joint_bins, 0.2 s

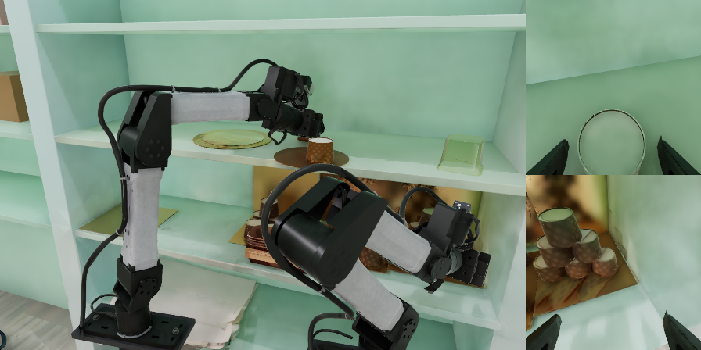R joints -43 47 10 13 -14 -7, 240 -397 120, 82 -42 -39, -46 -89 1, 90. L joints -37 99 94 -17 -13 -5, 451 -51 340, 87 -35 -35, -37 -93 -1, 77. Camera -522 -154 553, 92 21 -34, 23 -97 0

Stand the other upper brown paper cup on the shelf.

128 128 128 128 128 128 252 128 126 128 128 128 128 216
